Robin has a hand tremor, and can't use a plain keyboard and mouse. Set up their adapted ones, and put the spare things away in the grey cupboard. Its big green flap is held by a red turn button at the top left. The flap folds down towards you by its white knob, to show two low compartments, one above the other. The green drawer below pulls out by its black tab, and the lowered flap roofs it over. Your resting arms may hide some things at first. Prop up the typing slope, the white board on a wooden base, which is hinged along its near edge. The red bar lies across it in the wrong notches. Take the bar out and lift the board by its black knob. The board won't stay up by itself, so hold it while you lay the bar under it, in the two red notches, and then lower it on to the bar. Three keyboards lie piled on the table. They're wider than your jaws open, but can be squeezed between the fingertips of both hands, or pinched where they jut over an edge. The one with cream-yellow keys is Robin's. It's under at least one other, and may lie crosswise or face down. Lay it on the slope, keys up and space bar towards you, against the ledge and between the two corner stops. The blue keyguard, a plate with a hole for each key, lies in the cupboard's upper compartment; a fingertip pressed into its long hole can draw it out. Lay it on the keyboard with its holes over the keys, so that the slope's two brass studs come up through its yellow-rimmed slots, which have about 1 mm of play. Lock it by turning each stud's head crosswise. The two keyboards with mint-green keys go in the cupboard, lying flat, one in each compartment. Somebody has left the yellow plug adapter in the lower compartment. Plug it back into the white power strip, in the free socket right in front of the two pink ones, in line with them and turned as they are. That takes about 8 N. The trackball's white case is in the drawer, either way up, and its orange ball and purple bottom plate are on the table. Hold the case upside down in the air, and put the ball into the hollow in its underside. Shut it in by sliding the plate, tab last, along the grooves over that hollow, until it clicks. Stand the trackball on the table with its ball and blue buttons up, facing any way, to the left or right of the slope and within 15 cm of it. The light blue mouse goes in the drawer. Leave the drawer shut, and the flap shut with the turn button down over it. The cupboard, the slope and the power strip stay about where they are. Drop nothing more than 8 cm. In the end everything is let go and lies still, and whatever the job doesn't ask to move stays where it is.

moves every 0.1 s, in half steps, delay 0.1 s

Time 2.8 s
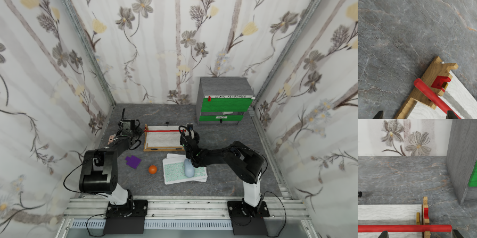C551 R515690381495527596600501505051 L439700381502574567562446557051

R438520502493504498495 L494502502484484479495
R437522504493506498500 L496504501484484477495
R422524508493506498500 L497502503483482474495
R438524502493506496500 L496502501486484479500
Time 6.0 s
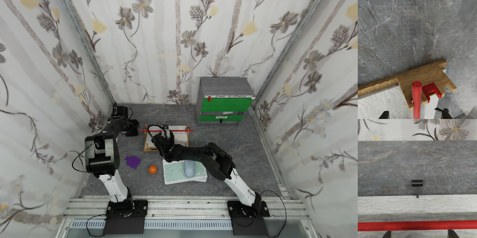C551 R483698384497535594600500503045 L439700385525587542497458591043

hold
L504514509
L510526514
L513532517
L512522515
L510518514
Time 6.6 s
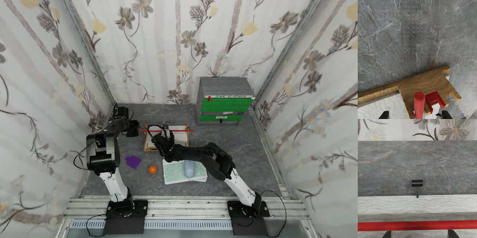C551 R483698384497535594600500503045 L439704386525588541496459591043

L511516512
L513520511
L515524509
L514524507
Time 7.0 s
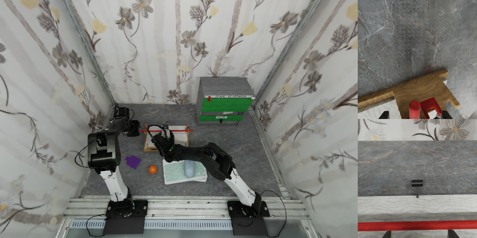C551 R483698384497535594600500503045 L439705388526587542495458591043

L512524507
L510520506
L509516502
L508512500
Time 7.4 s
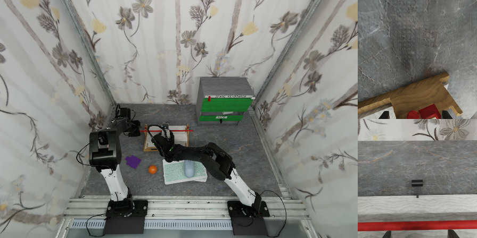C551 R483698384497535594600500503045 L440707389526587542495458591043

L508508498501502502460
L508508498501504502460
L510510497501504502478
L508508498501502502492
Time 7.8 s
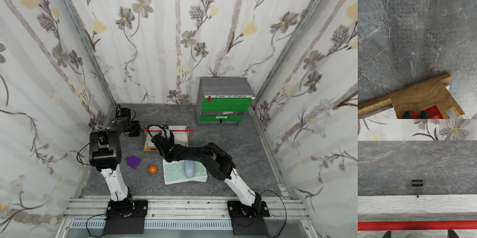C551 R483698384497535594600500503045 L440708389526587542496458591009

L505508497501502502492
L503508497501502502492
L505508497
L505506497
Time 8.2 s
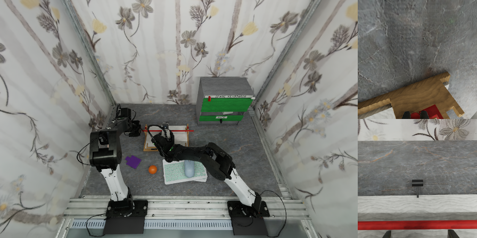C551 R483698384497535594600500503045 L440708389526587542496457590009

L503506497
L503506497
L503506497
L503506497
L503506497
L503506497
L503506497
L503506497
L503506497
L503506497
L503506497
L503490497
L505474497
L503460497
L504446499
L503444518
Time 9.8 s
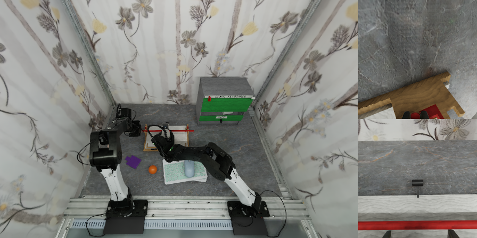C551 R483698384497535594600500503045 L441708389525587542496458591009

L499444537
L497454559
L495476567
R501512529 L494494564
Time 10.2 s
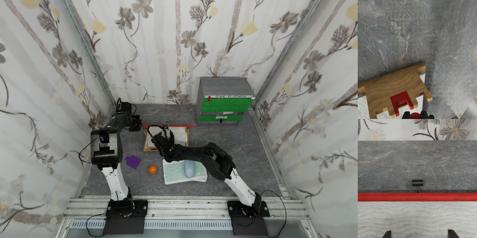C551 R483698384497535594600500503045 L441701397525586544497455589009

R502524555 L495496559493500498492
R499526552 L494488541
R507540564 L495482543
R503544565 L496482549
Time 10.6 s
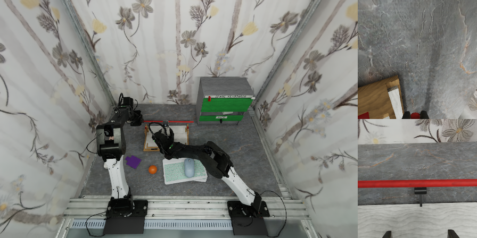C551 R483700390497535594600502502045 L441702407525587543498456590009

R493544574 L496484563
R494544570499498496500 L497490559
R498536554 L497494536495498497492
R499530544498498494500 L497492511493498498492
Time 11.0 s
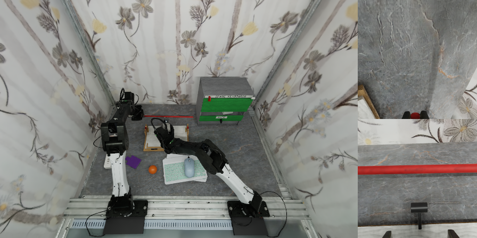C551 R483705402497534594600503502045 L440702418525586544498455589009

R497526534498496494500 L495490495493498498492
R498526532498498492500 L495486495
R499526519496498493500 L495486497
R500528516496498491500 L496486499
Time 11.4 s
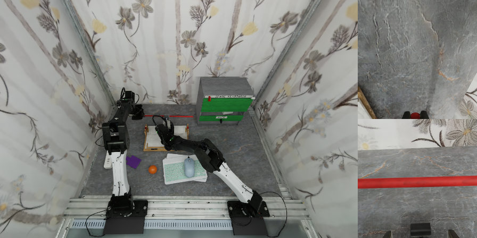C551 R482707408497533594600504502045 L440702418525587542498457590009

R505528517496498491500 L496486499
R505526519496498493500 L494488502
R507528519496498493500 L496494499
R507528517494500493500
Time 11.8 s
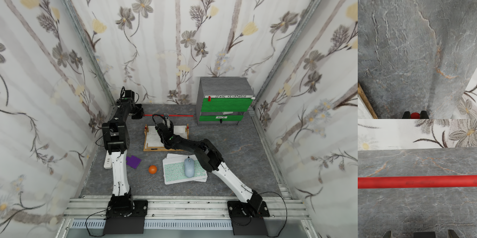C551 R481708410497533594600503503045 L440700419525587542498457590009

R505528517494500493500
R504526514496500493500
R506526507496498493500
R507526502494498493500
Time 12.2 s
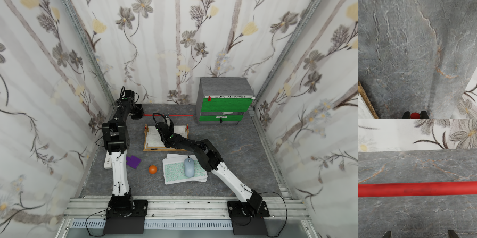C551 R481708413497533594600503502045 L440700418525587541498458591009

R506524500494498493495
R506524498496500493495
R506522500496500493495
R506520498497500495495
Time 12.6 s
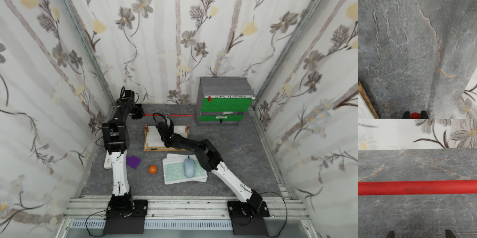C551 R481709413496533594600502503040 L441700418526587541498458591009

R506516500497500495495
R504508501498500499495
R502504499499500498495
R499502498500500500495
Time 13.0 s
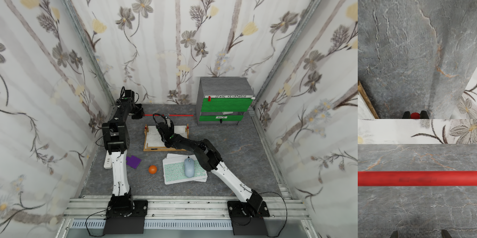C551 R482711413497535594600500503034 L441700418526587541498458591009

R498500499500500500495
R498502499500500500495
R498500499500500500495
R498500499500500500495
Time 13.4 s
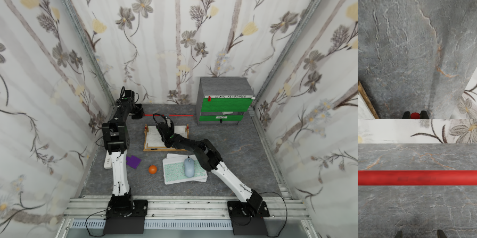C551 R482711413497535594600500503027 L441700418526587541498458591009

R498496501501500502495
R500496500501500502495
R500496500501500502495
R502496499502502501495
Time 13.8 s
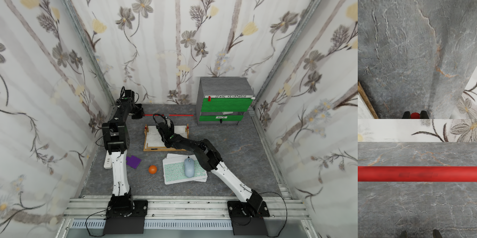C551 R482712413497535593600500504021 L441700419526587542498457590009

R502496501502502501495
R502496501502502501495
R502496501502502501508
R502496499
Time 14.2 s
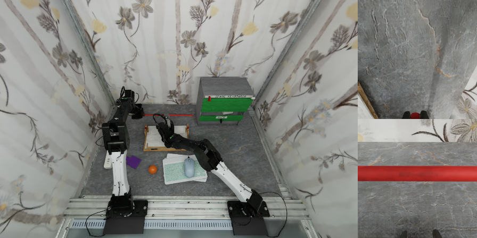C551 R482712413497535593600500504020 L441700419526587542498457590009

R502496501
R502496501
R502496501
R502496501
R502496499
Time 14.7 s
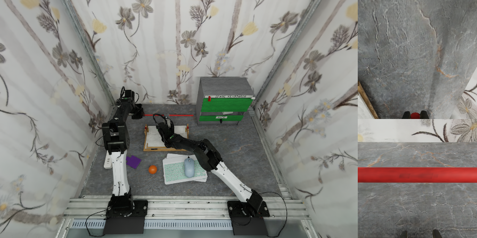C551 R482712413497535594600500504021 L441700418526587541498458591009

R502496501
hold
hold
hold
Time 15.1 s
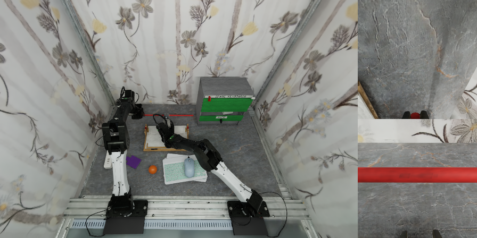C551 R482712413497535594600500504021 L441700418526587541498458591009

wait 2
R500490500
R501484498
R500468494
R500454492
R502432483
R502410477
R502390468
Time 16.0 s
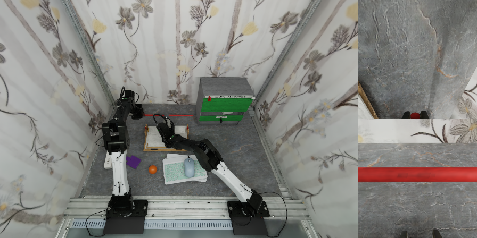C551 R483711413497535594600500503021 L441700418526587541498458591009

R499376463
R498380453
R499388449
R497398443 L501500471
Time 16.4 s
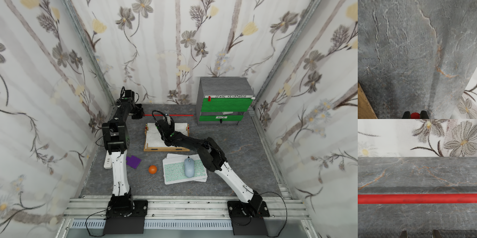C551 R483698409498534594600500502021 L441700418526587541498458591009

R499406442 L499502440
R498420445 L499490418
R499434449 L497448433513498503492
R498448459 L493416475528498503492
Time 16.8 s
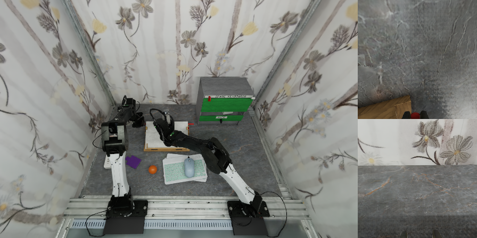C551 R483687402498534594600500502021 L442711405527591531497468595009

R497458466 L492422484526500504492
R497464472 L491446473515500502492
R497466474 L491466467509500502492
R498466476 L490470471509500502492
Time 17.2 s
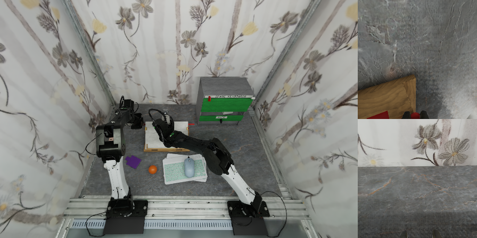C551 R483685400499533594600500501021 L442705400526589538497461592009

R498468478496496499500 L490466486511500501492
R497470480496496499500 L491466488509500502492
R497472480 L492472484507500502492
R497474482 L492478479
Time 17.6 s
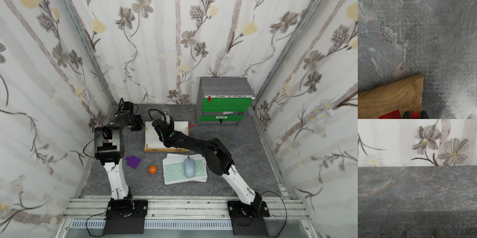C551 R483684399499534594600500501021 L442706398526587541497458591009

R497474482 L492480477
R498476484 L491486473
R497482490 L491486475
R497488497 L491486475
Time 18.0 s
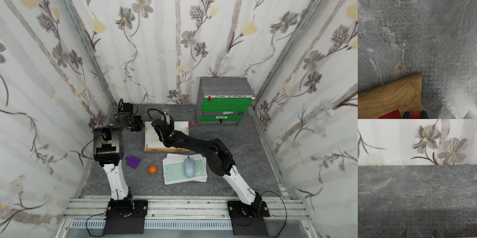C551 R483682397499535594600500501021 L442705398526586544497455589009

R496492501 L491486475
R497494503 L491488475
R497494503 L491488475
R497494503 L492488477
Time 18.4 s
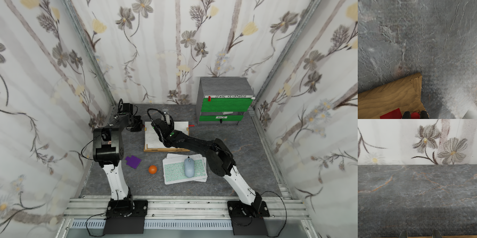C551 R483681396499536593600500502021 L442705397526586544497455589009

R497494503 L495490489
R497494503 L497490503
R497494503 L499486513507500502492
R497494503 L499486513507500502492
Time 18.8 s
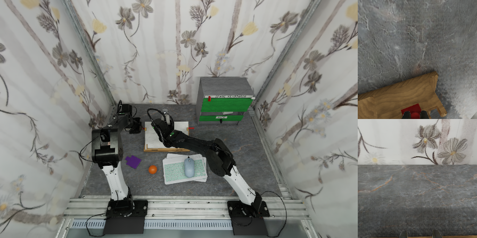C551 R483681396499536593600499502021 L441706393526588539497460592009

R497494503 L499486513506500500492
R497494503 L499488513506500500492
R496494501 L499490513506500500492
R496494501 L499492513
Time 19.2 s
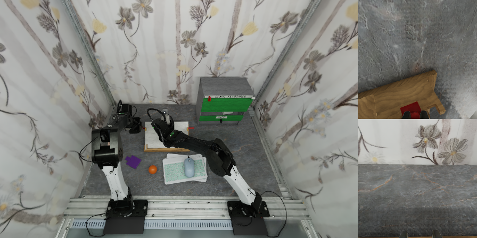C551 R483681396498536593600498502021 L441705393526588540497460591009

R496494501 L499492511
R496494501 L500492508
R496494501 L500494506
R496494501 L499496504
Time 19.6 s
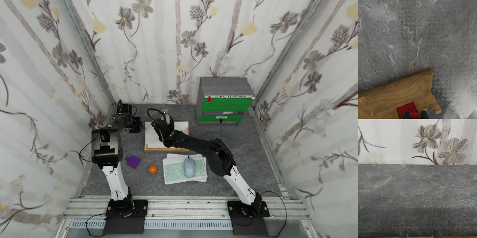C551 R483681396498536593600498502021 L441705394526587541497458591009

R496494501 L501496504
R496494501 L501496502
R496494501 L501498502
R498494501
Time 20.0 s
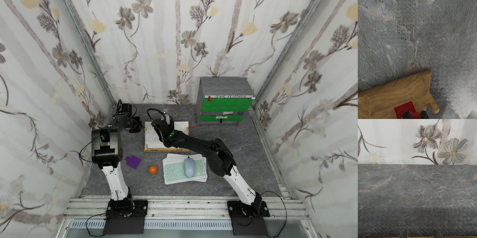C551 R483681396498536593600498502021 L441704394526587542497458591009

R498494501
R498494501
R498494501 L502504499
R498494501 L504506499
R498494501 L508510498500502500492
R498494501 L509514496
R498494501 L509522494
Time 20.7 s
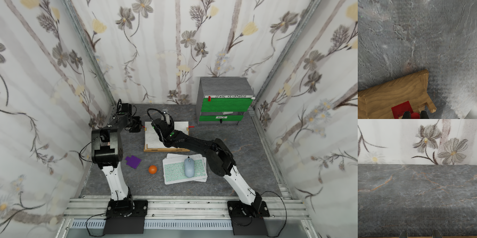C551 R483681396498536593600498502021 L441704395526587543497456590009

R498494501 L506528492
R498494501 L505530488
R498494501 L507538486494502500492
R498494501 L506542484491502498492
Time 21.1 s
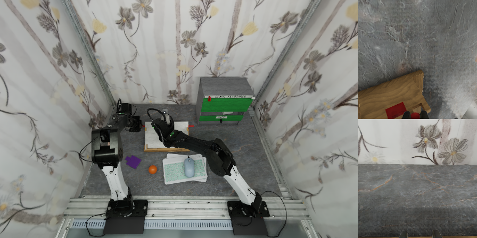C551 R483681397498536593600498502021 L441703396526586545497454589009

R498496501 L506542484491502498492
R498496501 L506540482491502498492
R500496500 L508542481490502501492
L505542480490502501492
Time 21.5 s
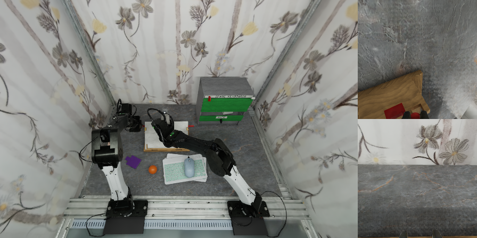C551 R483681397498536593600499503021 L441704396526585546498453588009

L506538482489502499492
L506538482489502499492
L506536484489502499492
L503532487492500500492
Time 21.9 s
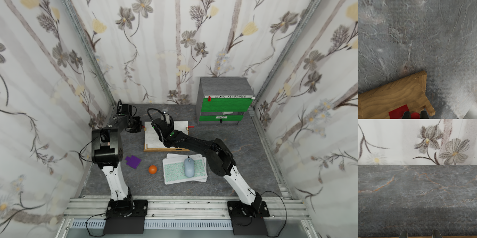C551 R483681397497536593600500503021 L441705396526586545498454589009

L501528489492500500492
L501528489492500500492
L503526489492500500492
L503526489492500500492
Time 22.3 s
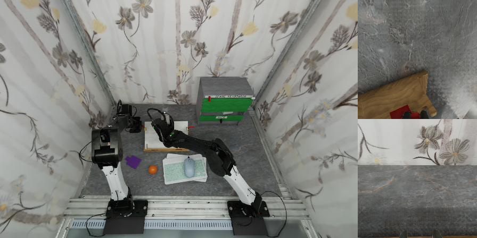C551 R483681397497535593600500503021 L441705396526585545498454589009

L503526489492500500492
L503526489492500500492
L503526489492500500492
L503526489492500500492
L503526489492500500492
L503526487492500500492
L500514494496500499492
L499500498500500500492
L497488505502500499492
L496476509506500500492
L496478509
L496478509
L498478509
L498478509
L498478509
L498478509
L498478509
L498478509
L498480509
L498480509
L500482508
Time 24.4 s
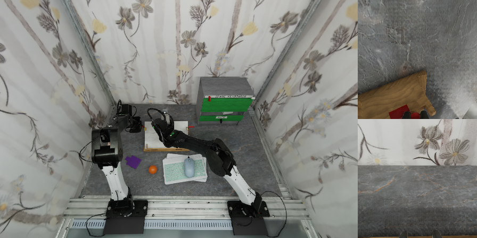C551 R483681397497535594600500503021 L441704396526585546498453588009

L499486504
L501490502
L500490500
L500490500
L500492500
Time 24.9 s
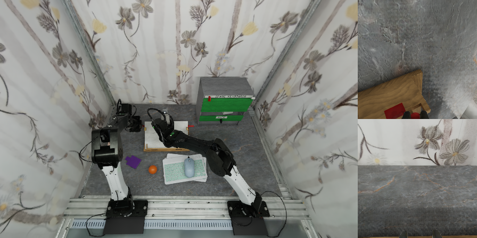C551 R483681397497535594600500503021 L441704397526585547498452588009

L501494502
hold
hold
hold
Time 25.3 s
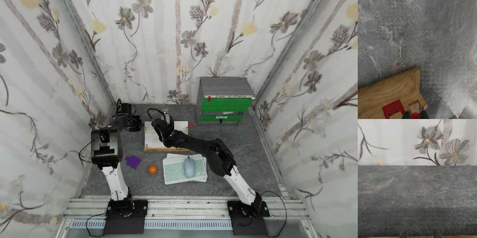C551 R483681397497535594600500503021 L441702397526584547498451587009

hold
L500504492
L498508486
L499510480
L500516475
L501524479
L498530486
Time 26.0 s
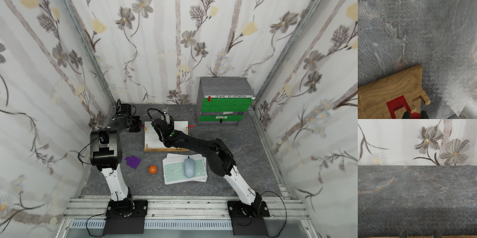C551 R483681397497535594600500503021 L441702395526584548498451587009

L497532490
L498534494
L498530494
L497532497
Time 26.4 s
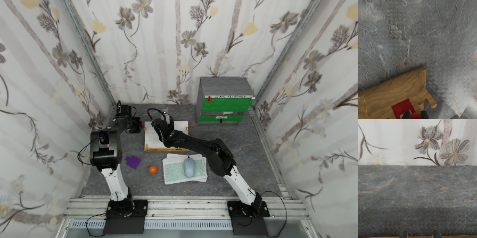C551 R483681397497535594600500503021 L441704395526584548498450587009

L498536499
L499536496
L498536494494500500492
L500538492494500500492
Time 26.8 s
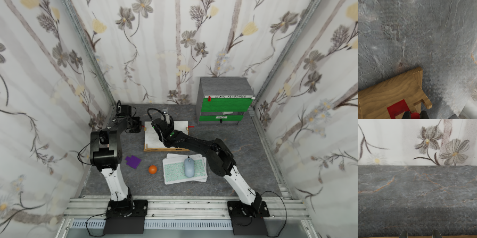C551 R483681397497535594600500503021 L441703396526583550499449586009

L500538492494500500492
L499538490494500500492
L499538490491500498492
L499538490491500498492
L500530492494500500492
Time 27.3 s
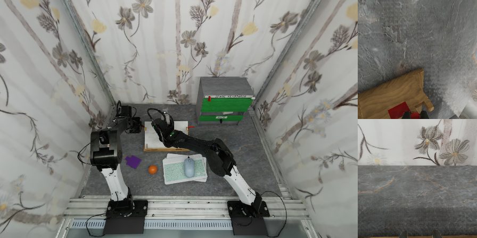C551 R483681396497535594600500503021 L441705396526583549498449586009

L498520492
L500520492
L500520492
L500520492494498500492
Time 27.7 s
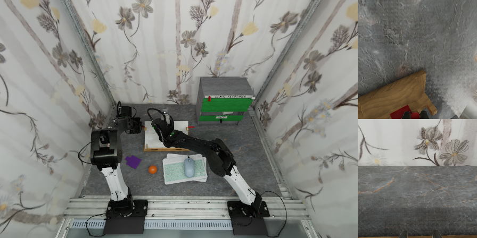C551 R483681396498535594600500503021 L441705396526583550498449586009

L499520490494498500492
L499520490494498500492
L499518490494498500492
R499504502 L499518490492498500492
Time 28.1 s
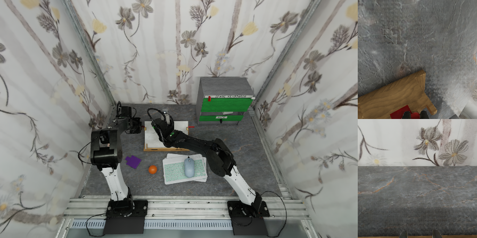C551 R483680396498535594600500502021 L441705396527582550498448586009

R499504502 L499518488492498500492
R499504502 L499518490492498500492
L498510494496500501492
R498502501 L499502498500500500492
R498502501 L501494504502500499492
R498502501 L502486508506502498492
R496502501 L502486508506502498492
R496502499 L502486508506502498492
L502486508506502498492
L502486508506502498492
L502486508506502498492
L502486508
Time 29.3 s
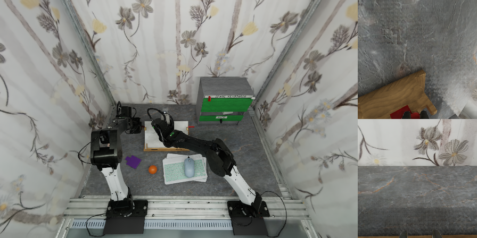C551 R483680396498535594600500502021 L441705396527582550498448585009

L500488508
L500488508
L500488508
L500488508
L502488506
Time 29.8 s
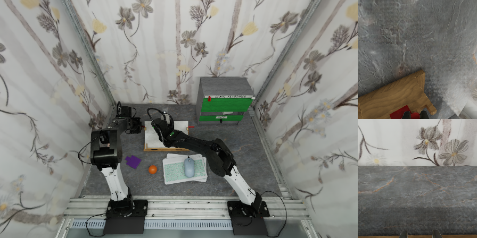C551 R483680396498535594600500502021 L441705396527582551499447585009

L501490504
L501492502
L500492500
L500494500
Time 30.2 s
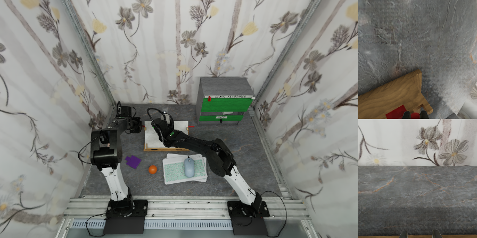C551 R483680396498535594600500502021 L441705397527581552499446584009

L500494500
L498494501
L500494500
L500494500
L498494501
L498494501
L500494500
L500494500
L501494496
L499492490
L500490485
L501490481
L500494484
L501500487
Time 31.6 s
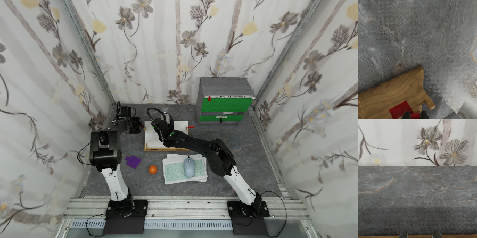C551 R483680396498535594600500503021 L442704396528581552499446584009

L500502492
L500502494
hold
hold
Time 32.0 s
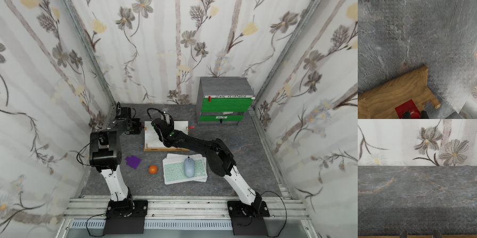C551 R483680396498535594600500503021 L442705394528581551499447585009

L499496498
L499496498
L500496500
L501494502
L501494502
